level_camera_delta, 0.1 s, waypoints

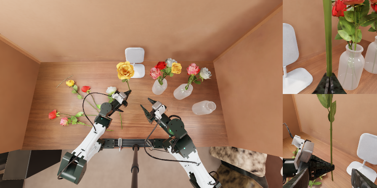R 48 580 97, -67 17 72, 74 3 68, 49. L -41 720 193, 70 7 71, 72 -1 -70, 4. Camera 998, 4 97 24, 100 -4 0

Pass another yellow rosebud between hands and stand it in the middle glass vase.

R503498499501501500501 L500501501499500500496
